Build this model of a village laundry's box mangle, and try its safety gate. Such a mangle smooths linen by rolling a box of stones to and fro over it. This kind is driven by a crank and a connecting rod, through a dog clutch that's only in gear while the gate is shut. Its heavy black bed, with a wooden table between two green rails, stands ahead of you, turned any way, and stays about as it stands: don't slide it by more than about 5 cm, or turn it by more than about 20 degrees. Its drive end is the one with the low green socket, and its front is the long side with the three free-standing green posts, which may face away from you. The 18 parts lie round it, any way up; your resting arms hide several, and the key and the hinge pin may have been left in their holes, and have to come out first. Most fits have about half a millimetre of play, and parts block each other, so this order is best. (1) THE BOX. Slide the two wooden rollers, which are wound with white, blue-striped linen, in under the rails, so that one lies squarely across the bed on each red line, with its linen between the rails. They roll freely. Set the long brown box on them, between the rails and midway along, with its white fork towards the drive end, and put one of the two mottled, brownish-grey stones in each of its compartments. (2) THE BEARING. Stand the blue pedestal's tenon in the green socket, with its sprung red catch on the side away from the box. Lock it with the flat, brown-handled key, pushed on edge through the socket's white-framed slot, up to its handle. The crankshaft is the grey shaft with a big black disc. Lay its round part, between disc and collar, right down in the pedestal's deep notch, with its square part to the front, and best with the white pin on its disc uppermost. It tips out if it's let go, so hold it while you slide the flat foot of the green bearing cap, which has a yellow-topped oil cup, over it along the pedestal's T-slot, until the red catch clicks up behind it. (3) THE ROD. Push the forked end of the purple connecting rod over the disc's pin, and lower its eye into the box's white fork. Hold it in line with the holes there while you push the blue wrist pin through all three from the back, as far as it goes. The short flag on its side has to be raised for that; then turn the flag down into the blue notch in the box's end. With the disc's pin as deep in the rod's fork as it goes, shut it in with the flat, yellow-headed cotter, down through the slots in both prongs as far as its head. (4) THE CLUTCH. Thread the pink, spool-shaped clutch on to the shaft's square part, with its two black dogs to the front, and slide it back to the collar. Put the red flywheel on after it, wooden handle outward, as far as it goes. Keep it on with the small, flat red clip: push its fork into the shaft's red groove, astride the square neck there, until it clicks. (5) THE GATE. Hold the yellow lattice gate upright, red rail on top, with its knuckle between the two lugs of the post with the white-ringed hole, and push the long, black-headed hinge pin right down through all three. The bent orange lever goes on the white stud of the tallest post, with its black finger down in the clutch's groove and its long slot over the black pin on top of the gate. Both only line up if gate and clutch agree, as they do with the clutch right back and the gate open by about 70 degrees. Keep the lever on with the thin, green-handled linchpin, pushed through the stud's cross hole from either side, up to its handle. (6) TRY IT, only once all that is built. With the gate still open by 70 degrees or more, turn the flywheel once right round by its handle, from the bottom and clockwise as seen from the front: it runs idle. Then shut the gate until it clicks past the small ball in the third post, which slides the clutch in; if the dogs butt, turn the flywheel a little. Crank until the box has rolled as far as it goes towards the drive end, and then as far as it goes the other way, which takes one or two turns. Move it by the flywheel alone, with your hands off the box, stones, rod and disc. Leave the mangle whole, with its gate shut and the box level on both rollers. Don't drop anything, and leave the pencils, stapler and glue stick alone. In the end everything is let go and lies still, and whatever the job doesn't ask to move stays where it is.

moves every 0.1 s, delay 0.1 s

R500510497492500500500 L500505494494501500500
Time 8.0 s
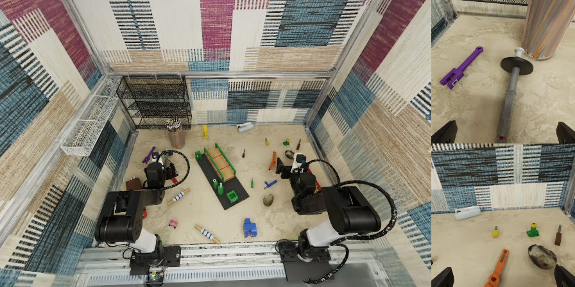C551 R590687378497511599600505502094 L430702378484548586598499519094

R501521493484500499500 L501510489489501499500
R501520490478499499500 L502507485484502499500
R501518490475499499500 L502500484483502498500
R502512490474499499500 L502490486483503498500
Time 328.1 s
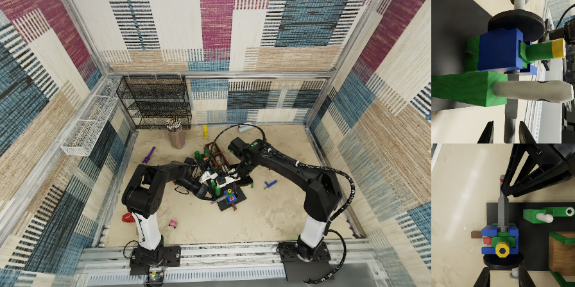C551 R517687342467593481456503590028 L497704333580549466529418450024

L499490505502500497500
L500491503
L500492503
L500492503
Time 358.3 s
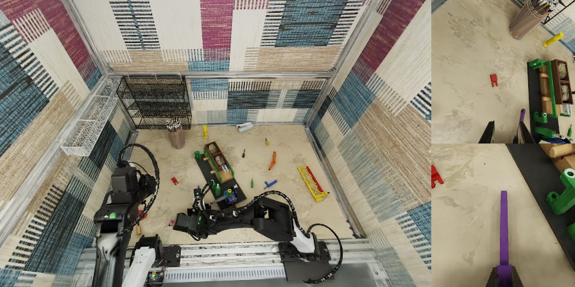C551 R481712331489565575599500514012 L438658334501567574579454540023

L496502500499498502500
L496502501
L498502501
L499502501
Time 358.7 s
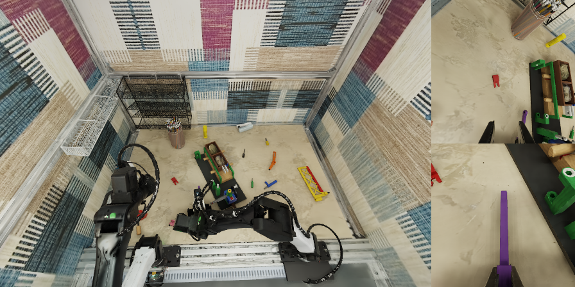C551 R482712331490565575599500513012 L437658334499567574579456542023

hold
hold
hold
hold
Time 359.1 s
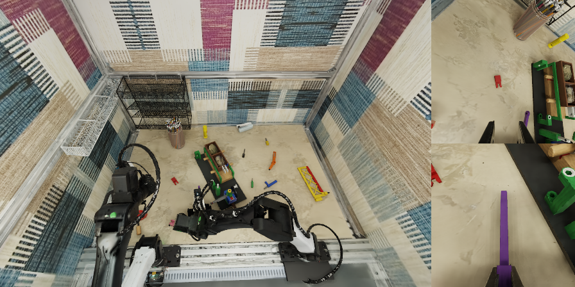C551 R482712331490565575599500513012 L437659334498568573580457542023

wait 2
R498504502501500501490
R497508504
R496509505501501502490
R496512504
R497512502
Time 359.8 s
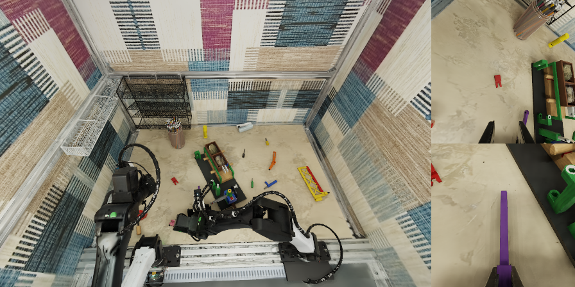C551 R481714331489565576599501513012 L437659334498568573579457542023

R497511502
R497509502
R498509502501500500490
R500510502500500499490
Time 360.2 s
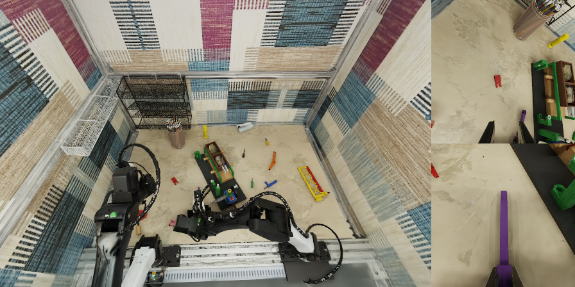C551 R481716331489565576599501513012 L437658334498568573579457542023

R500508502
R500507502
R499505502
R499504502
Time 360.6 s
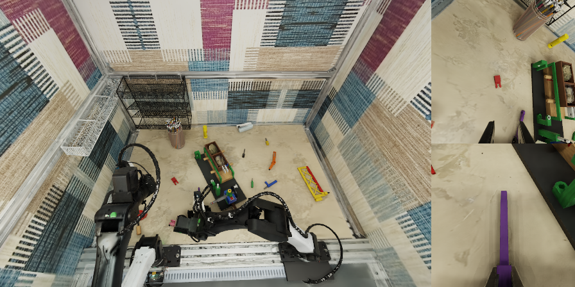C551 R481718331490565576599500513012 L437658334498568573579456542023

R499504502
R499503502
R499503501
hold
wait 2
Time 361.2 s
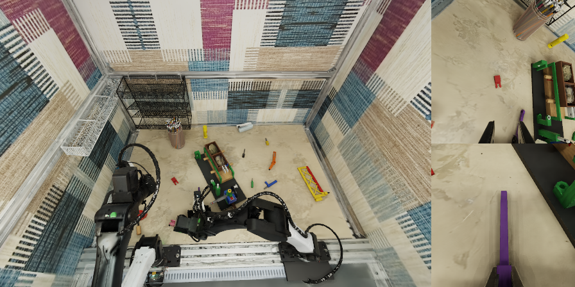C551 R481718332490564576599501512012 L437658334498568573579456542023

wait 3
R500501499500500500514
R500502499500500500514
R500501500500500500512
hold
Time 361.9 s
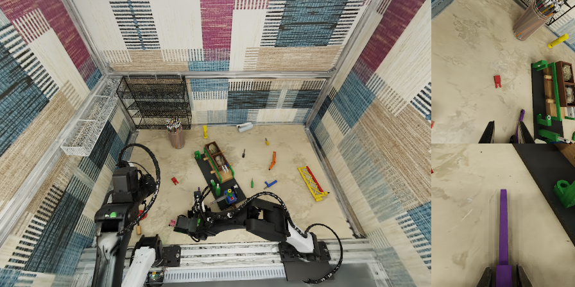C551 R481719332490564576599500512024 L437658334498568573579456542023

R499497500
R499497500
R502492492500500500500
R505487484500501499500
R507482480
R506477476
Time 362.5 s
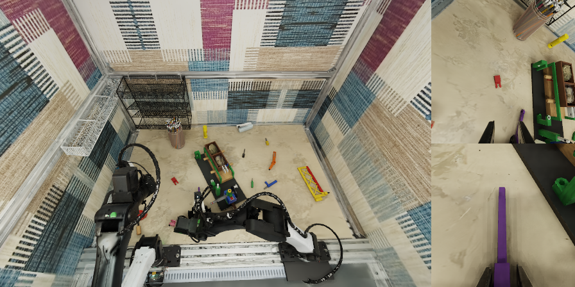C551 R482719330492564576599499512024 L437658334498568573579456542023

R502472476499500502500
R497467478500500504500
R495468487500500506500
R494473493500501506500
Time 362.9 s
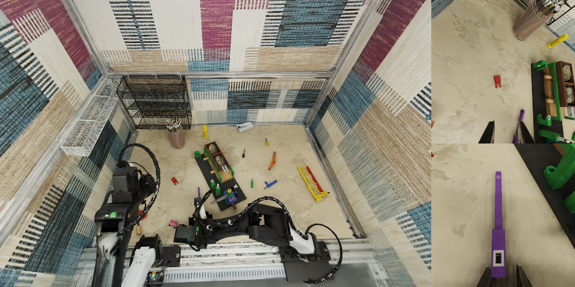C551 R483716323492565575599497513024 L437658334498568573579456542023

R497478497501501504500
R497482499501501504500
R497482499501501504500
R496482499501501504500
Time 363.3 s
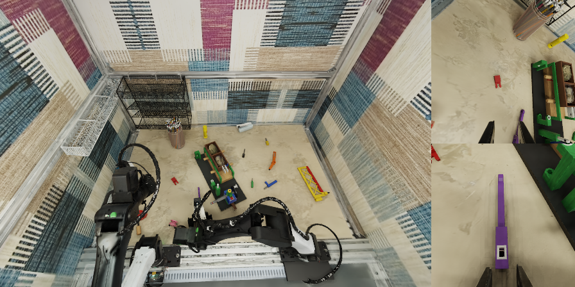C551 R483715323492565575599497513024 L437658334498568574579456542023

R496483499501501504500
R496487499501500503500
R499493499
hold
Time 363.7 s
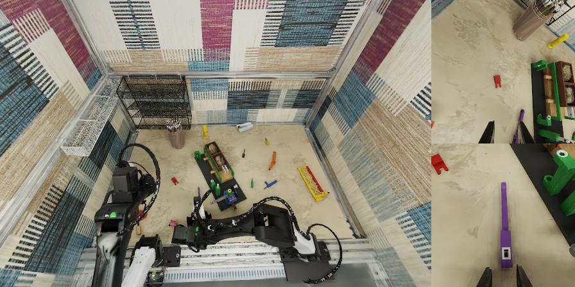C551 R482710322490565576599501513024 L437658334498568574579456542023

R501502500
R501502500
R501502500
R501502500
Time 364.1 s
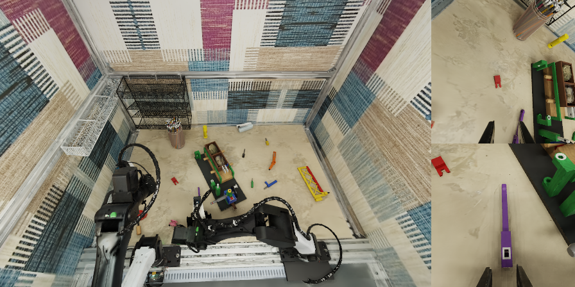C551 R482710322490564576599501513024 L437658334498568573579456542023

R501502500
R501502500
R501503500
R501502500
R501502500
R508495500498502499500 L507494512500506502507
R515487500496503498500 L515489524501511504507
R518482499496504498500 L518486529501513505505
R522474507494505500500 L521482535503515506500
R524472514493506502500 L523480535504515506500
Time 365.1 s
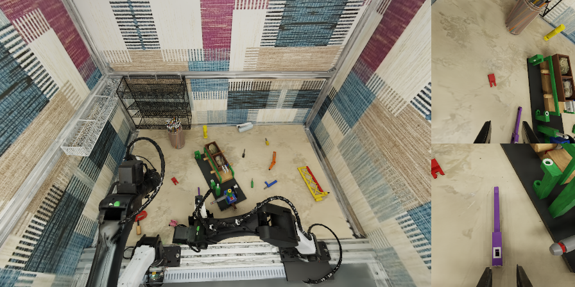C551 R485705322492565576599499511024 L442658341505570571585460534030

R526474517491506502500 L526479536504516506500
R530476522491507502500 L529482536504516506500
R532480521491506502500 L530485535504516506500
R533482519491506501500 L532488534504516506500
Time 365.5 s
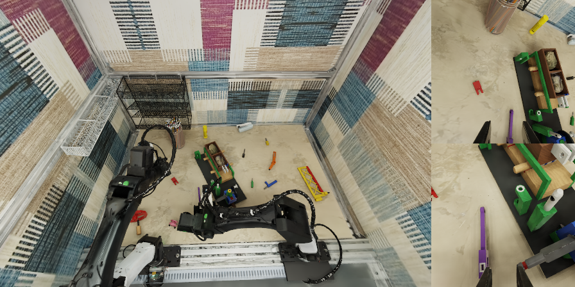C551 R493695329495568573600504503024 L451657351513572568591465520030

R533482518491505502500 L533488532504515505500
R533482517491505502500 L535489531505515505500
R535483516491505502500 L536491531504515505500
R536484514491504502500 L537494529504515505500
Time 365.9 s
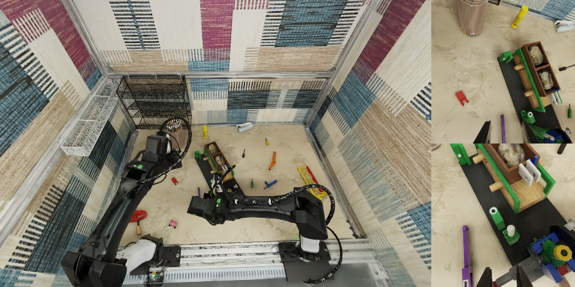C551 R503687336498572570599509494024 L463657360520573565595469505030

R537485512491504502500 L538495528504514505500
R538485510491504502500 L539496526504514504500
R537486508491504503500 L540498524504514504500
R538487506491504503500 L540499523504514504500
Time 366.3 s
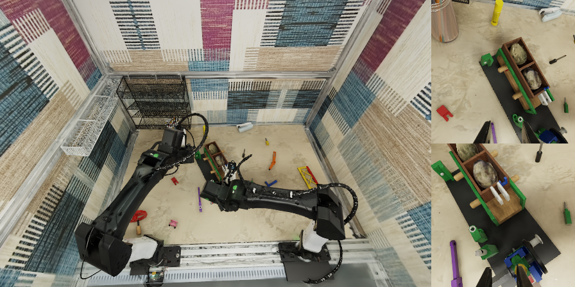C551 R515680341499575567598513487024 L475660367527574562596473491030

R539488505491504503500 L541501521504513504500
R540489503492504504500 L542502520504513504500
R540490501492504505500 L543503518504513504500
R540491500492503505500 L542504518504513503500
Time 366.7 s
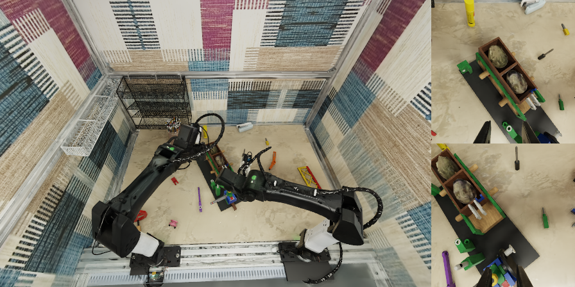C551 R528674344500577564596517479024 L489663371533575557594476477030

R539492499492503505500 L543506515504513503500
R538494498492503506500 L543507514504512503500
R537495496492503506500 L544508512504512503500
R537496495493503507500 L543509511504512503500
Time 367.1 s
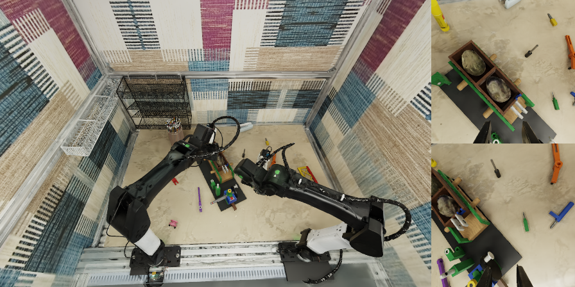C551 R542669345500579561593522471024 L502668374537576553591480465030

R536496495493502508500 L543510510504512503500
R536497495494502509500 L543511508504512503500
R534497495495502510500 L543512506504512503500
R532497495496502511500 L543514504504512503500
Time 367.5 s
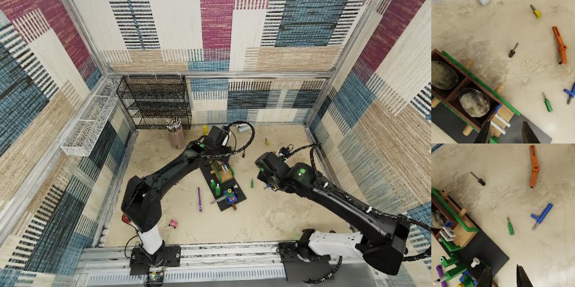C551 R557666345498580559588530463024 L515674375541577549587483454030

R531497495497502512500 L542514504504511503500
R531496495499502512500 L542515502504511502500
R530496494501502512500 L542516501504511502500
R528495494503501513500 L542517499504511502500
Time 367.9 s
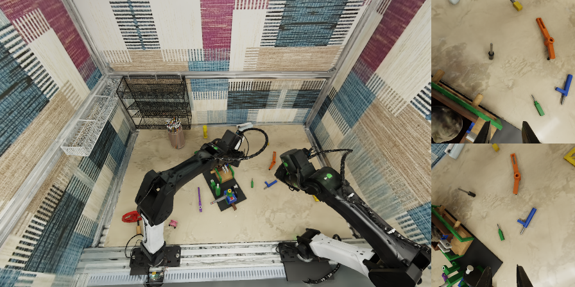C551 R571663343496579561580539454024 L528681373545578545581486443030

R526494493505502512500 L542518498504511502500
R524492493508502511500 L541518496504511502500
R522491494509502510500 L540519495504511502500
R518491496509502507500 L539520494504511502500
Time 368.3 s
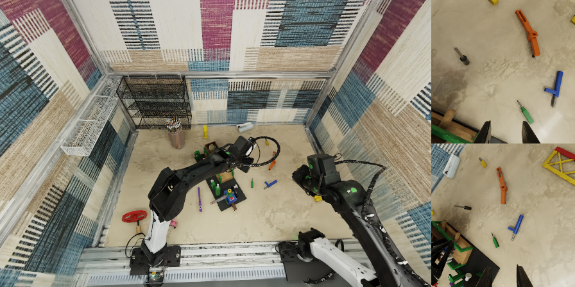C551 R584662339497575566570549448024 L540688370548578540574488434030

R513491499509502505500 L539521493504511502500
R510494501507501504500 L539522492504511502500
R503495503506499503500 L538523490504510502500
R499494506505498503500 L537524488504510502500
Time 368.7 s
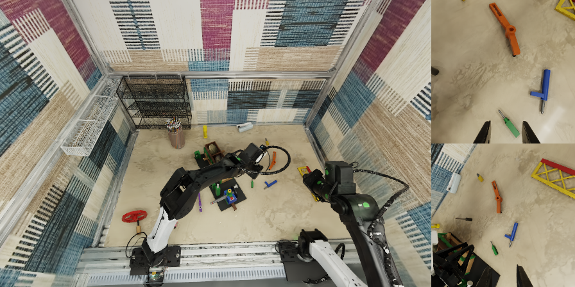C551 R592661336501571570564553445024 L552696365550579536567491426030

R492495508505495503500 L535523488504510502500
R492495508504495503500 L525516494503507501500
R492495508504495502500 L521513496503506501500
R493494508504496502500 L518512497503505501500
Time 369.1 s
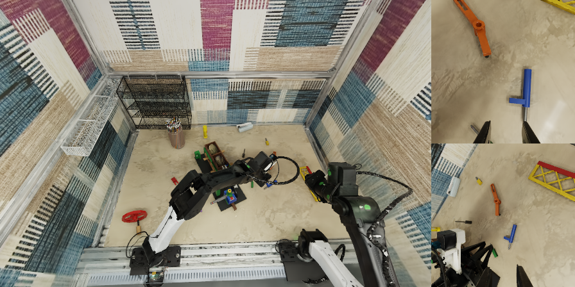C551 R591661336500571571564554446024 L560702360551580532560493420030

R494495507504496502500 L519512497503505501500
R496497506503497501500 L518514495502505501500
R498498503 L515513495502504501500
R499499501 L511509499502503501500
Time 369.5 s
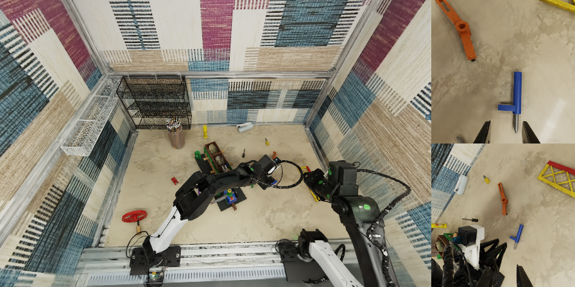C551 R590660337496568573565557450024 L564705358552579531557494418030

L509507500
L509506501
L509508500501502501500
L509510499
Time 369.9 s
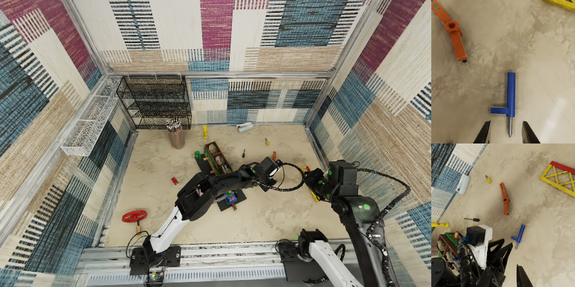C551 R589659338496568573566557451024 L566707356553579530555495417030

L508511499501502502500
L506510499
L505507501
L504505502
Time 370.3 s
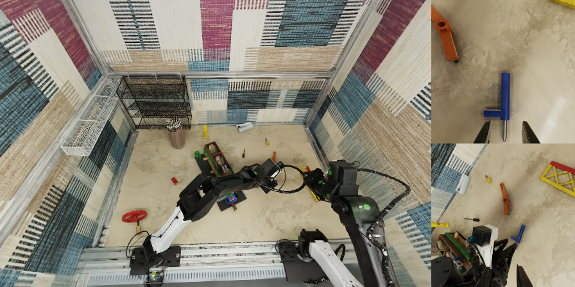C551 R589659338496568573566557451024 L567709355553580529554495416030

L503504504
L503504504
L503504503
L501504502
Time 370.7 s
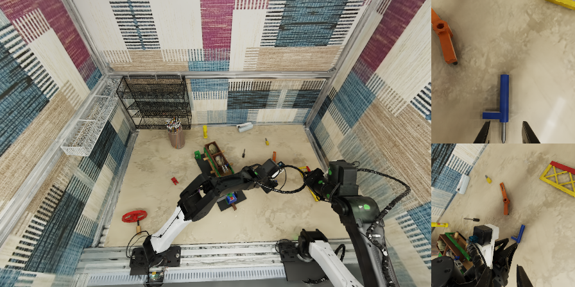C551 R589659338496568573566557451024 L568708356553579530554495416030

L499504501
L499503500
hold
hold
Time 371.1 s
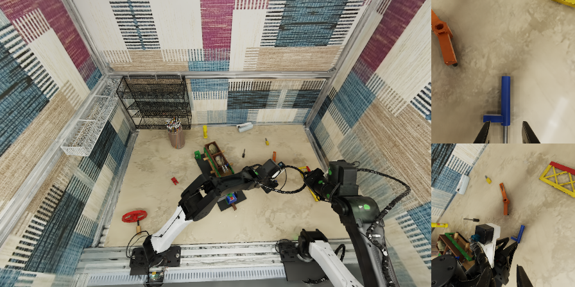C551 R589659338496568573566557451024 L568709356552580530554496416030

hold
L504506502
L508512505
L510517506
L508519505
L505514503
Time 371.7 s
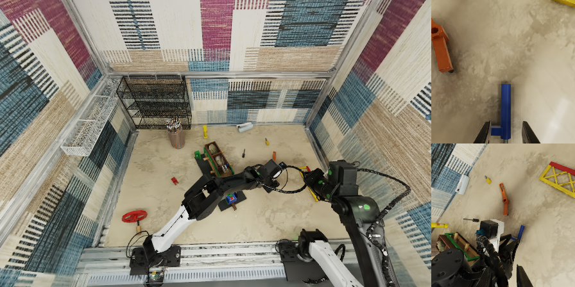C551 R589659338496568573566557451024 L571714357552580530554496416030

L505508504
L505504505
L505504506
L503505506
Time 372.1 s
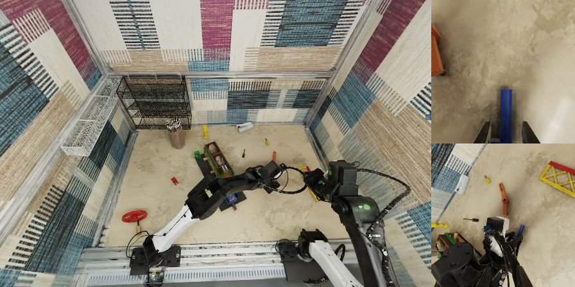C551 R589659338496568573566557450024 L573716359552580530554497416030

L502507505
L503508505
L503507504
L502505503
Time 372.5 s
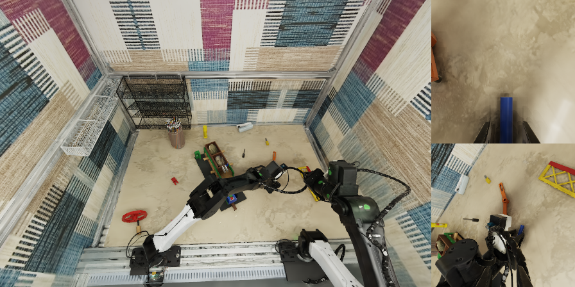C551 R589659338496568573566557450024 L574718360552580530554497416030

L499503502
L499501502
L499501502
hold
hold
L499502500
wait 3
L499501501500499500470
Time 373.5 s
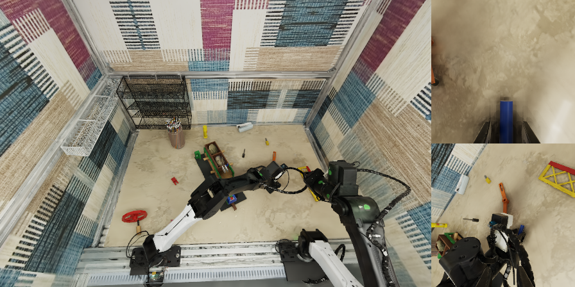C551 R589659338496568573566557450024 L575719360552580530554497416030

L499501501500499500470
L499501501500500500489
L499501500500500500490
L499501500500500500490
L499501501500500500490
L496495499
L493490497499500500490
L491484495
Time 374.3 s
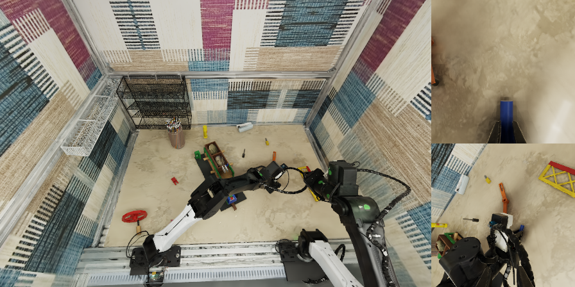C551 R589659338496568573566557450024 L575719360552580530554497416011

L489478494
L489471492
L492465491
L495465493
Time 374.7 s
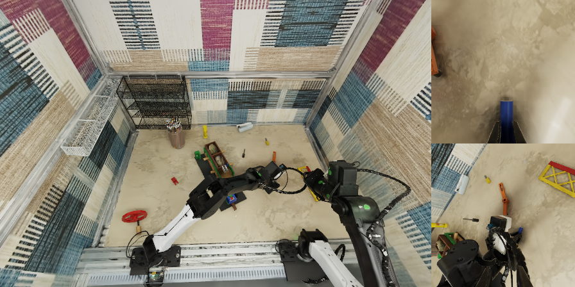C551 R589659338496568573566557450024 L572718358550582529554497416011

L499467495501500497490
L500471496502500497490
L500475496502500497490
L501476496501500497490
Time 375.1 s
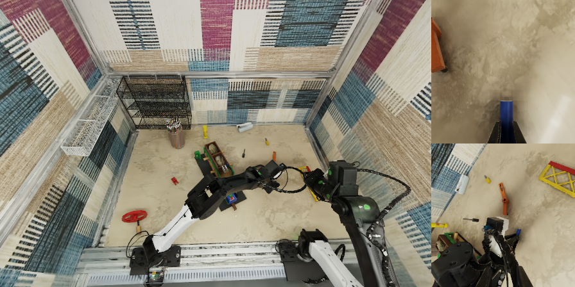C551 R589659338496568573566557450024 L571717358550582529554497416011

L502474497502501497490
L503473499502500496490
L503480500502500497490
L501492499
